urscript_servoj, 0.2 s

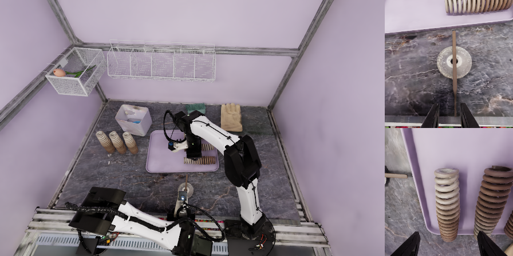R joints 40 118 102 -77 6 -55, 303 -68 104, 1 -11 -99, 100 6 0, 69. L joints -101 113 74 -64 -46 -105, 60 -22 71, 72 3 -69, -1 -100 -5, 24. Camera -107 -62 824, 62 1 -79, 4 -100 1
servoj([0.7025, 2.0638, 1.7811, -1.3471, 0.1004, -0.9520]) # right
rq_move(62) # right
servoj([-1.7620, 1.9732, 1.2908, -1.1127, -0.8064, -1.8276]) # left
rq_move(188) # left

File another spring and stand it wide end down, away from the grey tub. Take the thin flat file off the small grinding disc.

servoj([0.7027, 2.0652, 1.7795, -1.3460, 0.1021, -0.9500]) # right
rq_move(61) # right
servoj([-1.7729, 1.9753, 1.2909, -1.0813, -0.8130, -1.8569]) # left
rq_move(189) # left
